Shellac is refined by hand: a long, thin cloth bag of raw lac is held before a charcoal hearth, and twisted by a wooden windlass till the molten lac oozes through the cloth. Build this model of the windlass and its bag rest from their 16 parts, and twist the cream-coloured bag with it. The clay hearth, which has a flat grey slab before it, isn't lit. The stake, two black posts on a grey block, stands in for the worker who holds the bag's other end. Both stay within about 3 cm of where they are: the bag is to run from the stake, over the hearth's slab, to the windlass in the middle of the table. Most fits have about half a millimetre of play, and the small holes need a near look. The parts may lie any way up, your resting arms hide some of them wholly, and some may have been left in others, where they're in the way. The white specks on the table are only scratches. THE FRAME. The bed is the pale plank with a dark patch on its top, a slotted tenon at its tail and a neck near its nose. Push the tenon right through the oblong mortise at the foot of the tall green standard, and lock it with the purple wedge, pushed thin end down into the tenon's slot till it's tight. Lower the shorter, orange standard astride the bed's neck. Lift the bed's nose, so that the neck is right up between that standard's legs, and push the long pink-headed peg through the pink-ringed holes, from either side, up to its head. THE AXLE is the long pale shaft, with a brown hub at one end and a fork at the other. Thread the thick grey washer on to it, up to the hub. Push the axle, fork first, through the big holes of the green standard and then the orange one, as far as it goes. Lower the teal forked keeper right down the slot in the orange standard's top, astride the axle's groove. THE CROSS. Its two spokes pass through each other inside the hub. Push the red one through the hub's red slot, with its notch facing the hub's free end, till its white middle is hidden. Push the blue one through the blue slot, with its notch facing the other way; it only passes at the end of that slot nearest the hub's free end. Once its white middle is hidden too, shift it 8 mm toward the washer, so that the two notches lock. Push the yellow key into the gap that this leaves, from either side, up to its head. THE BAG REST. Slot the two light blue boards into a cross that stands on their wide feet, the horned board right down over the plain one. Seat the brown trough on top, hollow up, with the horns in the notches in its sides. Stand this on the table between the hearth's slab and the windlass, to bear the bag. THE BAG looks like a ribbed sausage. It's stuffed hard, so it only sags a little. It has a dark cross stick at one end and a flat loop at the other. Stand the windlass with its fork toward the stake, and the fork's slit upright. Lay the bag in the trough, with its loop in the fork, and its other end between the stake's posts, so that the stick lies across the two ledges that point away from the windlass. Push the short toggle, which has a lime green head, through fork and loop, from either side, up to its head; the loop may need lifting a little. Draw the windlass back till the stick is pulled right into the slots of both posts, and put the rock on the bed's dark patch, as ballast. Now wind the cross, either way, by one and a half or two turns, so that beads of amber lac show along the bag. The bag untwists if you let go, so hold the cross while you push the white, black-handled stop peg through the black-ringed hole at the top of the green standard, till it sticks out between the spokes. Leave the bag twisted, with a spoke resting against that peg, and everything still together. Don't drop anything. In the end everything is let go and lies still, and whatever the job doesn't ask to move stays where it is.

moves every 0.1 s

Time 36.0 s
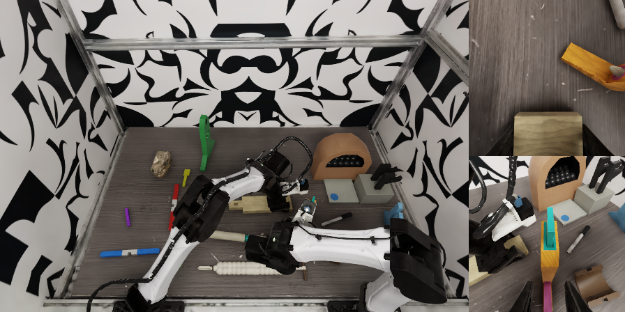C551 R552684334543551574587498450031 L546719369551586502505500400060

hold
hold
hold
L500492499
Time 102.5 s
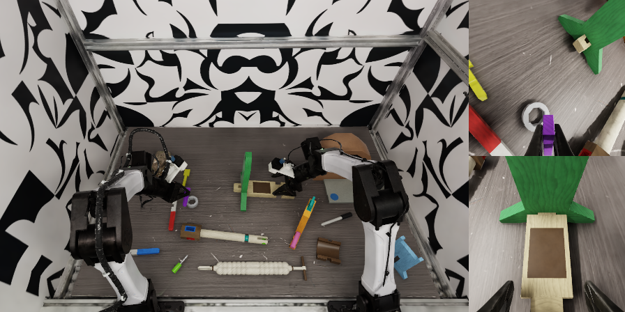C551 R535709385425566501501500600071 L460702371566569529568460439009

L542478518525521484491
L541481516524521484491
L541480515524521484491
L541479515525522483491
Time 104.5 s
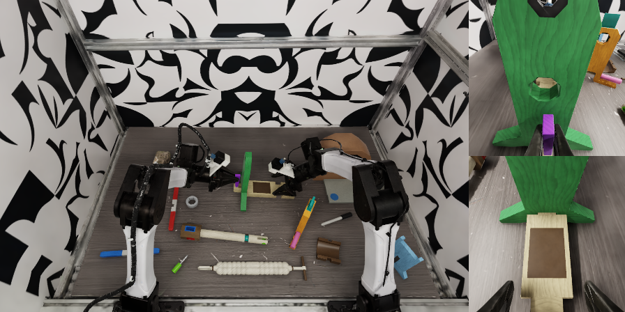C551 R535709385425566501501500600071 L503696381598521502502497400009

L507493503505504496491
L504492502505503496491
L502490503505503496491
L501489503505503496491
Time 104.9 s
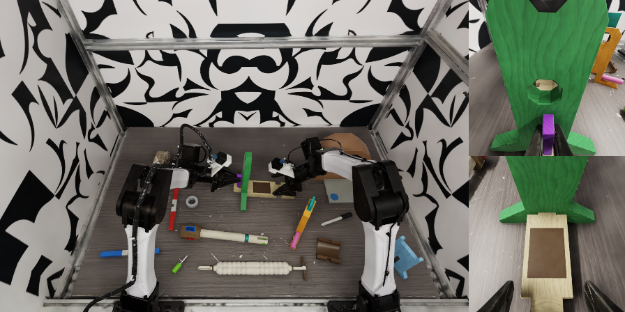C551 R535709385425566501501500600071 L504696381598521501502497400009

L501491502505503496491
L501491502505503497491
L500492502504502497491
L500493502503502498491
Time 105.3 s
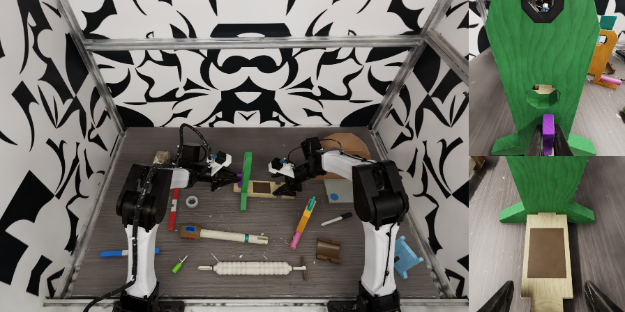C551 R535709385425566501501500600071 L504695381598518500500499400009

L500495502
L499497502
hold
L499502500
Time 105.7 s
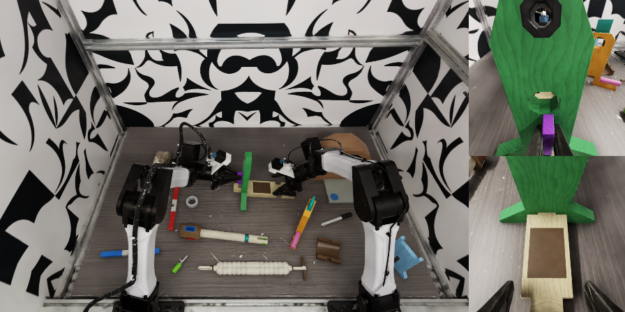C551 R535709385425566501501500600071 L504693382599517499498502400009

L500502500
L500502499
hold
hold
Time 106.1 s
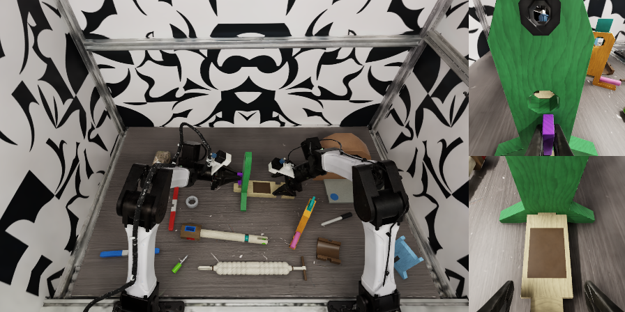C551 R535709385425566501501500600071 L504694382599517499498501400009

hold
L500502501
L500504501
L501507502499499499491
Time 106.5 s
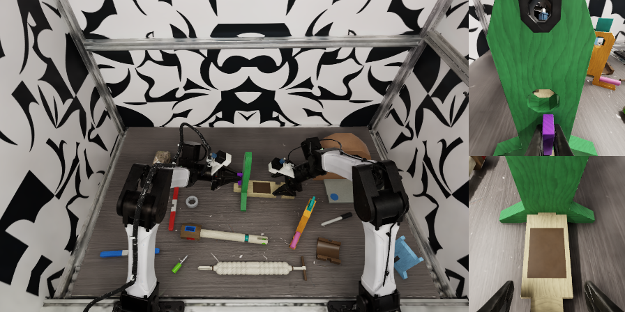C551 R535709385425566501501500600071 L504694382598517498498500400009

L501509503
L501508503
L500505501
L500503500
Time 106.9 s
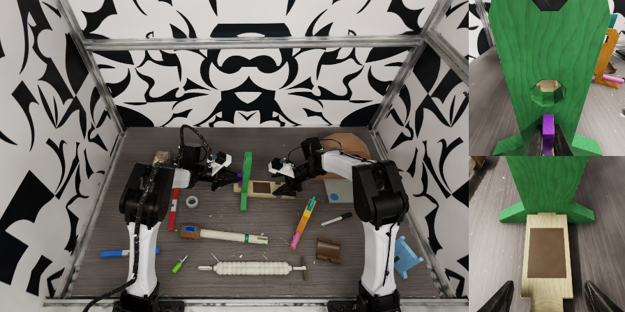C551 R535709385425566501501500600071 L505696383599517499499500400009

hold
L500503499
L500504499
L500504499
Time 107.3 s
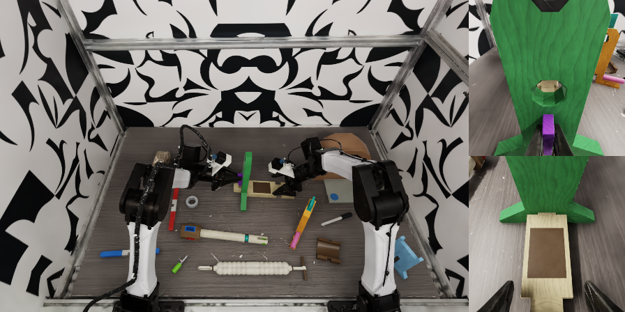C551 R535709385425566501501500600071 L505697383599517499499501400009

L500505498
L500504498
L500504498
L499505498
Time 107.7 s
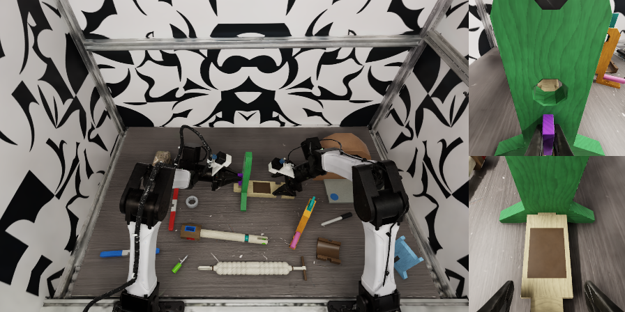C551 R535709385425566501501500600071 L505697383599516499499501400009

L499506498
L499506498
L500506498
L500505497
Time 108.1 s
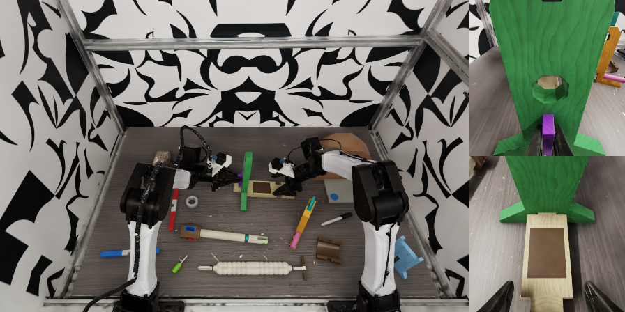C551 R535709385425566501501500600071 L505698383599516499499501400009

L500505497
L500505498
L499506498
L499507498
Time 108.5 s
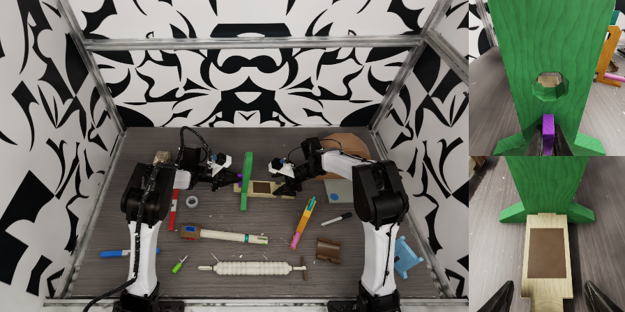C551 R535709385425566501501500600071 L505698383599516499499501400009

L499509498
L500510498
L500510497
L500510498
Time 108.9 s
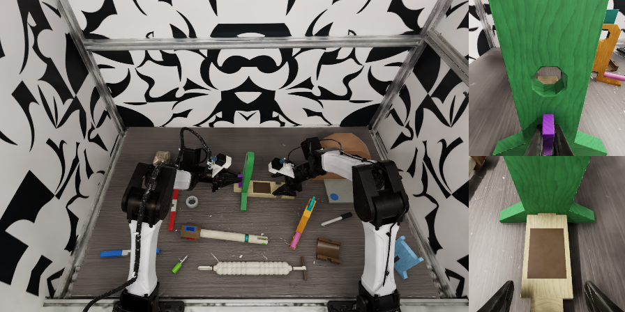C551 R535709385425566501501500600071 L505699383599515499498502400009

L499510498
L499510498
L499510498497499501491
L499510498497499501491
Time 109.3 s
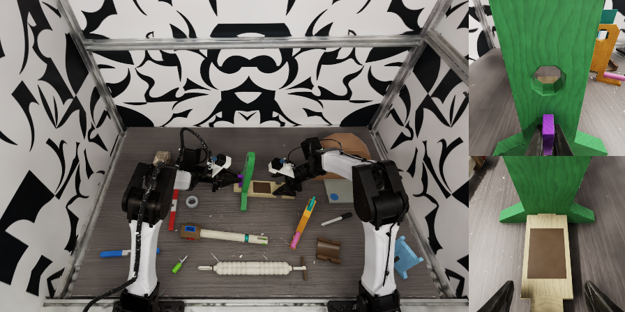C551 R535709385425566501501500600071 L505699383599515498498503400009

L499510498497499501491
L499510498497499501491
L499510499497498502491
L499510499496498502491
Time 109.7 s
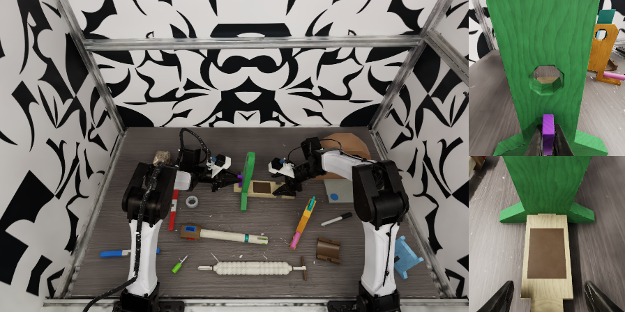C551 R535709385425566501501500600071 L505699383599514498497504400009

L499510499496498502491
L499509499496498502491
L499509499495499502491
L499508499496499502491
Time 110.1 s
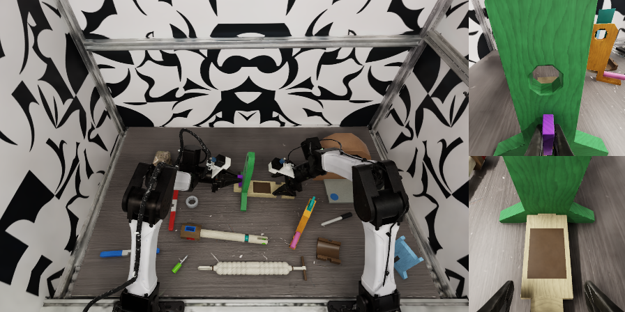C551 R535709385425566501501500600071 L505699383599514498497505400009

L499508499496499502491
L500508499496499502491
L499508499495499502491
L499508499495499502491
L499508499495499502491
L500508499495499502491
L500508499495499502491
L499508499495499502491
L499506499495499502491
L499504499496499502491
L499500499495499502491
L499496499495499502491
L500491499496499501491
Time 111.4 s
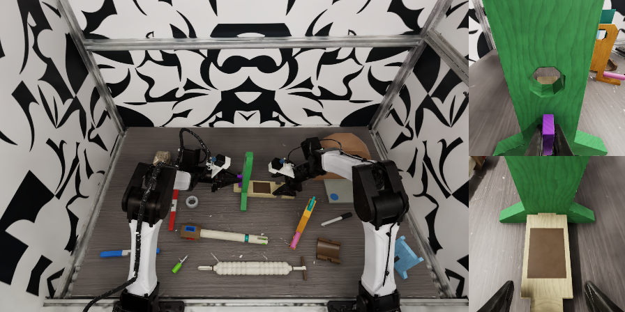C551 R535709385425566501501500600071 L504699383599514498497504400009

L500487499497499501491
L500487499497499501491
L500487498
L500487499
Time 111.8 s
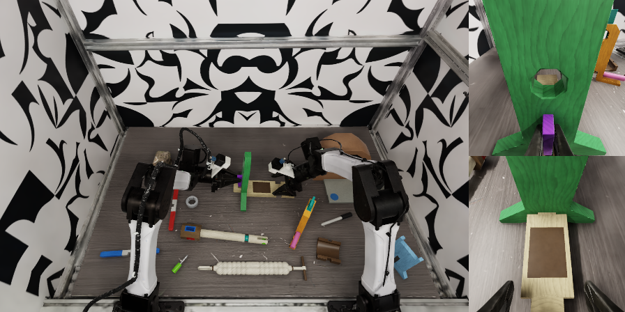C551 R535709385425566501501500600071 L504699383599515499498502400009

L501487499
L501487499
L501487499
L501486500
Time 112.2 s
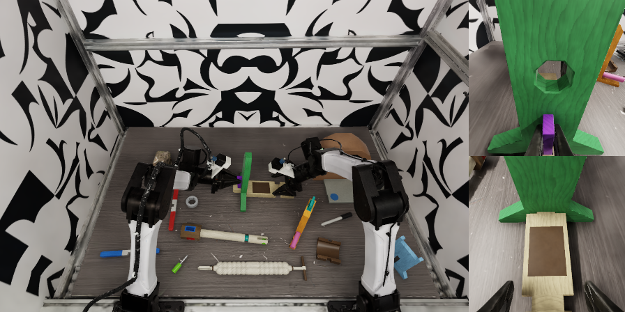C551 R535709385425566501501500600071 L504701382598518499500495400009

L501483500505501498491
L502482500506502498491
L502482501507502497491
L502484502507502497491
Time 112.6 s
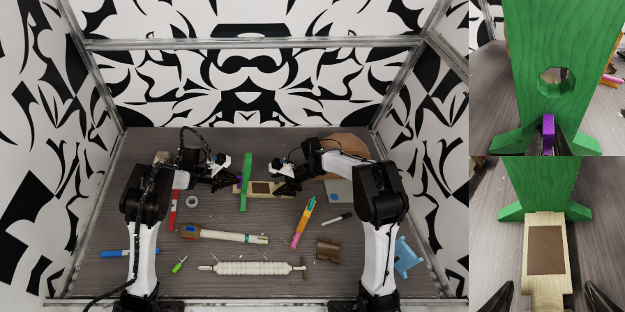C551 R535709385425566501501500600071 L504699382598518500501495400009

L502488502506502497491
L502493501505502498491
L501495501504502499491
L501496501503501499491
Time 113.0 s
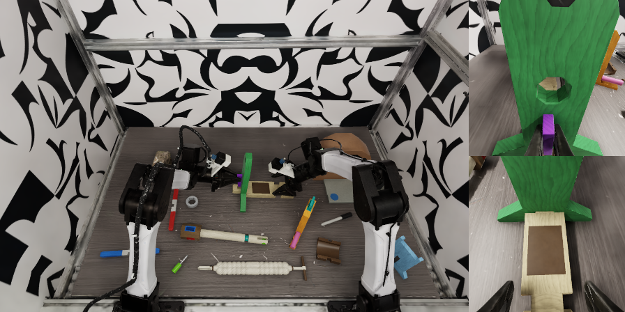C551 R535709385425566501501500600071 L504697382599517500500498400009

L501497501
L501498501
L500498501
hold
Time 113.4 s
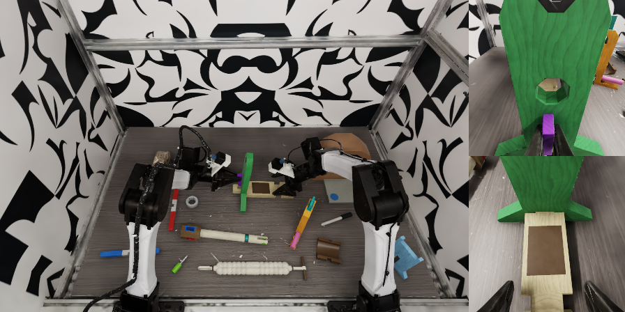C551 R535709385425566501501500600071 L504696382599516499499500400009

hold
L501501498500500502491
L502502495501499504491
L502503495501499504491
L501504497500498503491
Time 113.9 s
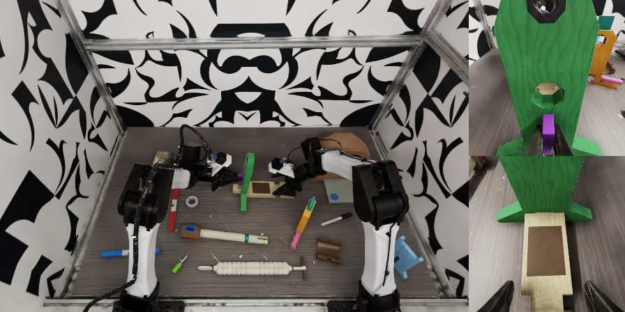C551 R535709385425566501501500600071 L505695382599517499499502400009

L499508498498498503491
L499511499498498503491
L499511498498498503491
L499511499497498503491
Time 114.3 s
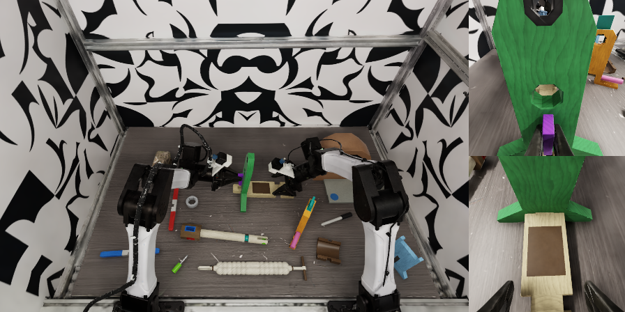C551 R535709385425566501501500600071 L505695382599517499499503400009

L499511499497498502491
L499510499497498502491
L499510499497498502491
L499510499497499502491
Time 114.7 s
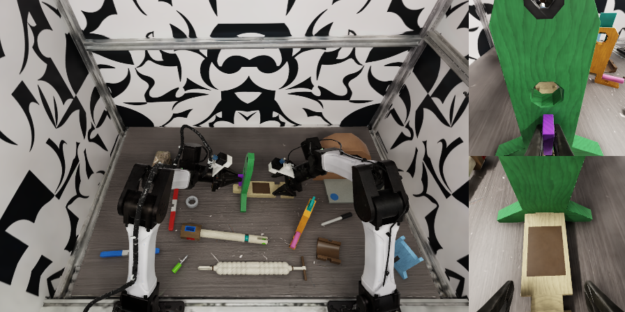C551 R535709385425566501501500600071 L505696381598518500499502400009

L499508499
L499507499
L499506499
L499506499
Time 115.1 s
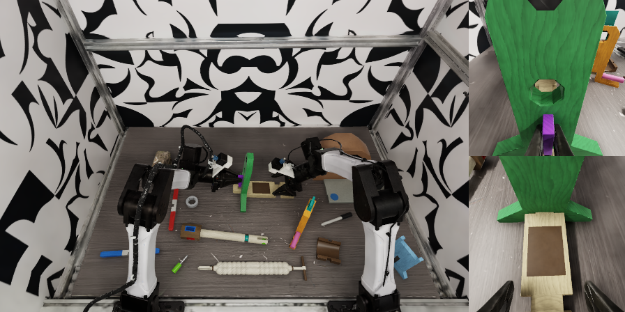C551 R535709385425566501501500600071 L505697381598519500500501400009

L499506500
L499506500
L499506500
L499506500
L499507500
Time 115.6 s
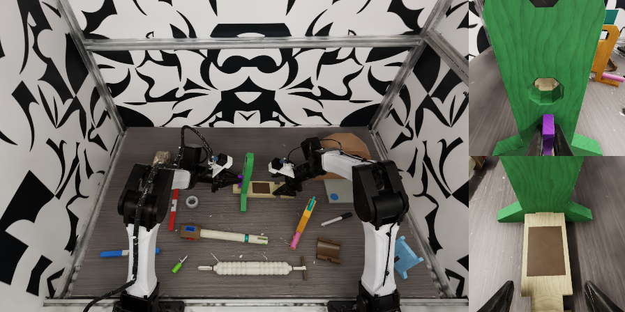C551 R535709385425566501501500600071 L505697381598519500500501400009

L500507500
L500507501
L499506501
L498505502
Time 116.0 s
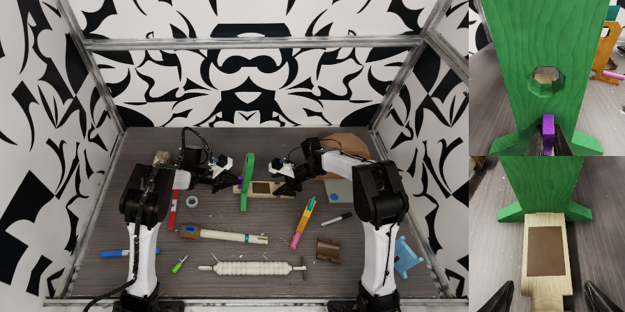C551 R535709385425566501501500600071 L505699381598520500500500400009

L497507503501499499491
L497506503
L498505501
hold
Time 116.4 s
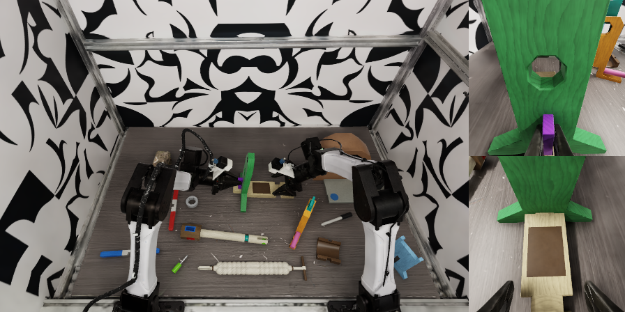C551 R535709385425566501501500600071 L505701381598519500500501400009

hold
hold
hold
L501501500
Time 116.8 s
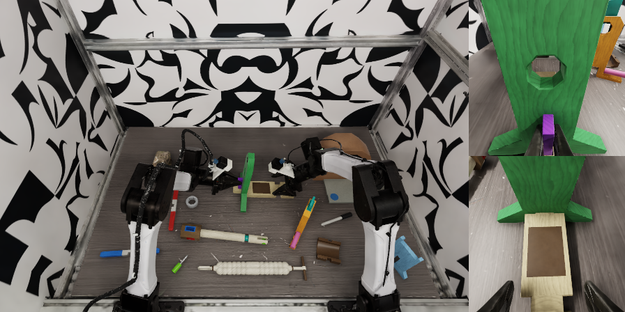C551 R535709385425566501501500600071 L505701381598519500500501400009

L502502499
L503505499500499500491
L502507499
L501510500
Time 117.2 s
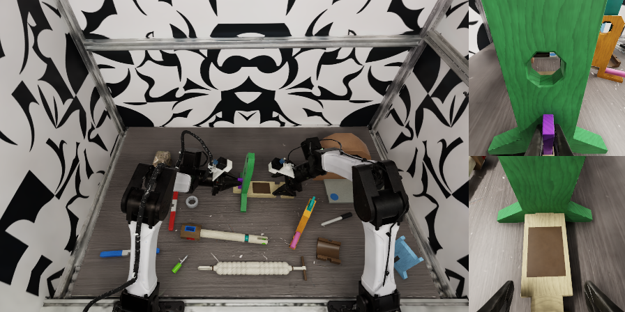C551 R535709385425566501501500600071 L505702381598519501501502400009

L500512500
L500510501
L500509500
L500511500
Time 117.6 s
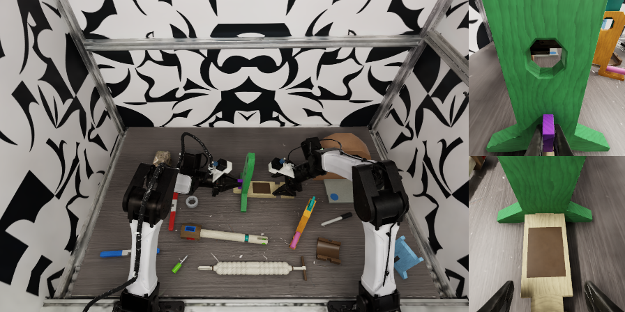C551 R535709385425566501501500600071 L505704381598518501501502400009

L500511500
L500513500498498502491
L499515500496497503491
L499515500496497503491
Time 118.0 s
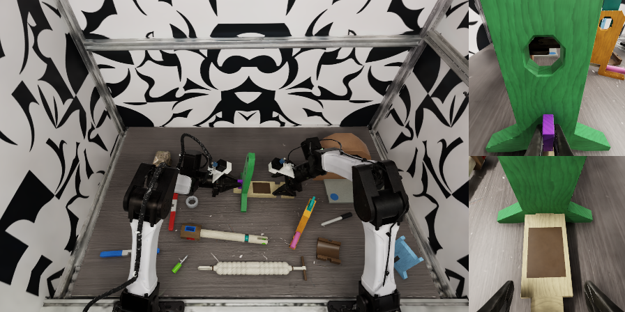C551 R535709385425566501501500600071 L505704381598517501500503400009

L499515500496497503491
L499515500496497503491
L499515500496497503491
L499515500496497503491
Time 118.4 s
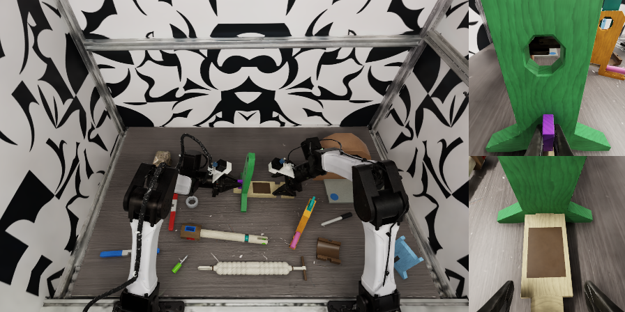C551 R535709385425566501501500600071 L505704381599517501500503400009

L499515500496497503491
L500514499496498503491
L500514499496498503491
L499513499496498503491
L500513499496498503491
L500513499496498503491
L500513499496498503491
L500513499496498503491
L499513499496498503491
L499513499496498503491
L500513499496498503491
L500511500496498503491
L500509500497499503491
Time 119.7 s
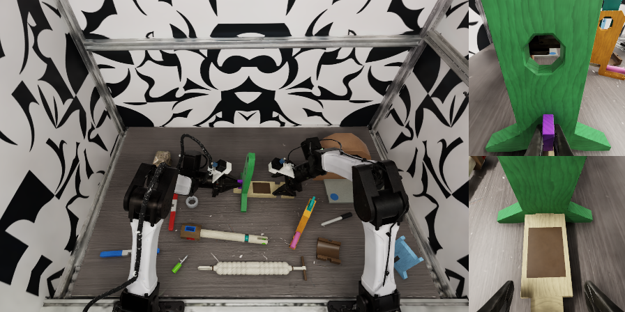C551 R535709385425566501501500600071 L505704381599517501500503400009

L501506500497499504491
L501503501497500505491
L502499501497500505491
L502495501498500505491
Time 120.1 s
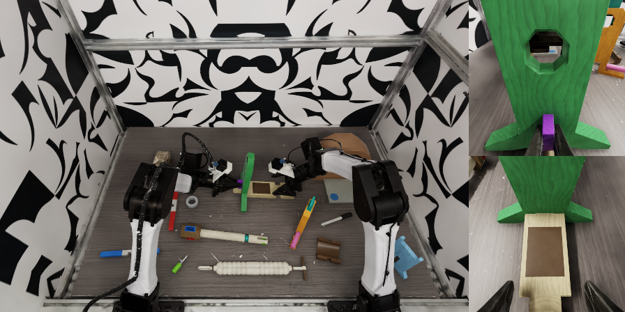C551 R535709385425566501501500600071 L505705381598519500500501400009

L502494501499500504491
L502494501499499503491
L502494500
L502494501
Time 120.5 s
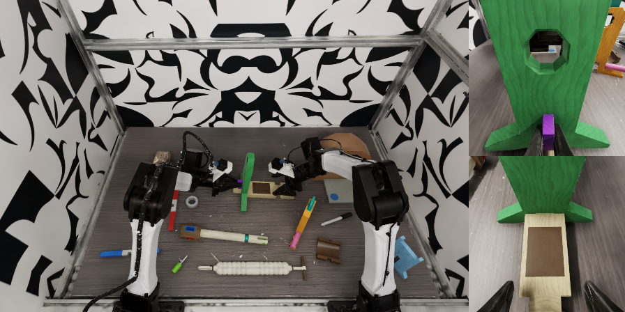C551 R535709385425566501501500600071 L505705381598520499499501400009

L502494501
L502494501
L502494501
L502494501
L502495501
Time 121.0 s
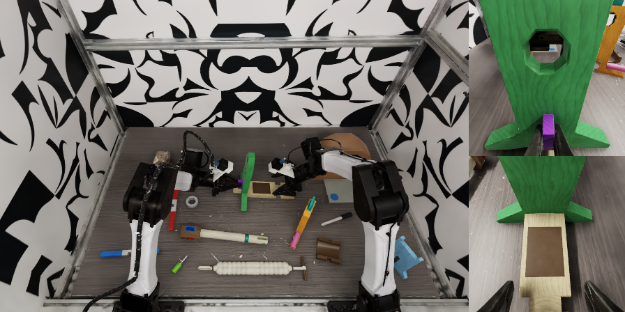C551 R535709385425566501501500600071 L505704381598522500500500400009

L501497501
L500499502
L498501503
L498502503
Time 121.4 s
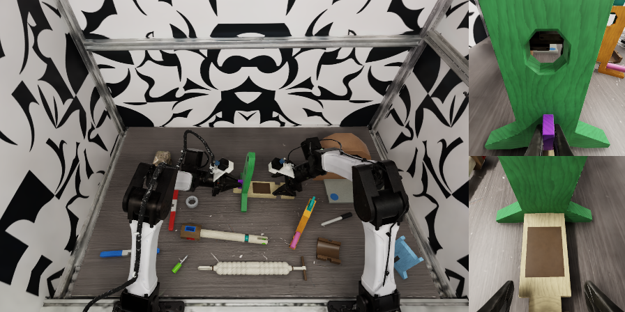C551 R535709385425566501501500600071 L505704381597522500500500400009

L498504502
L498506502
L497507503
L497509503500499500491
L497512502499499501491
L497512502
L497511502
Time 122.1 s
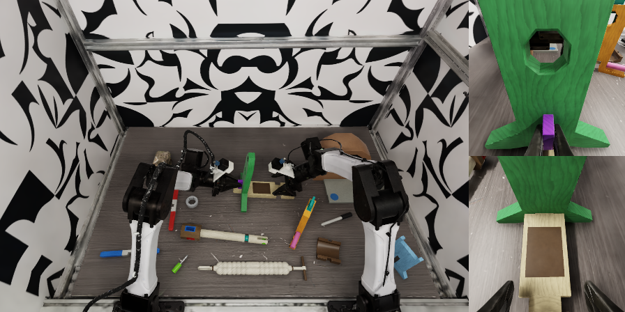C551 R535709385425566501501500600071 L505705381597523500500500400009

L497511502
L497511502
L497511502
L497511502
L497510502
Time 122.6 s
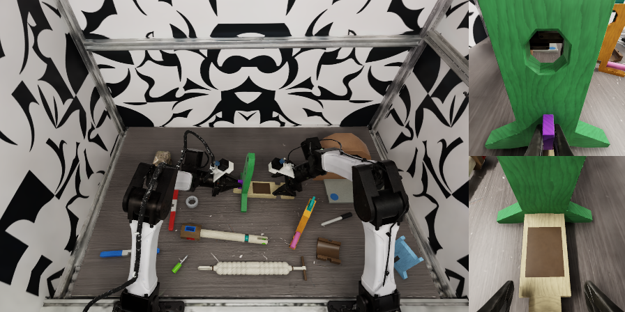C551 R535709385425566501501500600071 L505705381597523500500501400009

L497510502
L497510502
L498510502
L498510502
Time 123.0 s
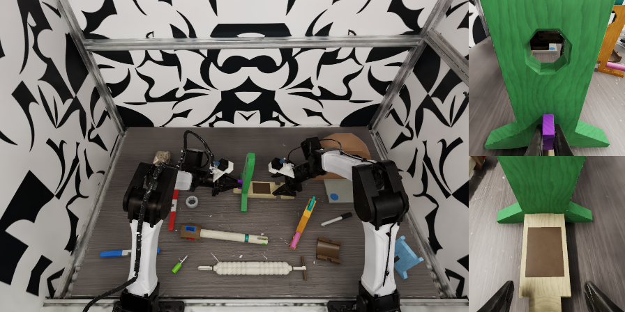C551 R535709385425566501501500600071 L505705381598522500500500400009

L498510502
L498510502
L498510502
L498510502
L498510502
L498510502
L499509501
L501508499500499500491
L501506499500499499491
L502505497500499498491
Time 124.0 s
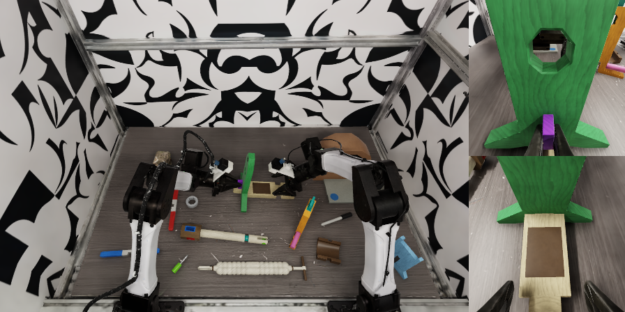C551 R535709385425566501501500600071 L505705382598522500500499400009

L502505497
L502505497
L502504497
L502504497
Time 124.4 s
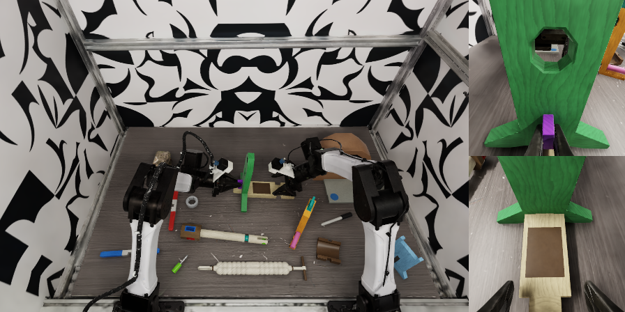C551 R535709385425566501501500600071 L505705382598521501502498400009

L502505497
L502506496
L501509496501500500491
L501511496500500501491
L501513496
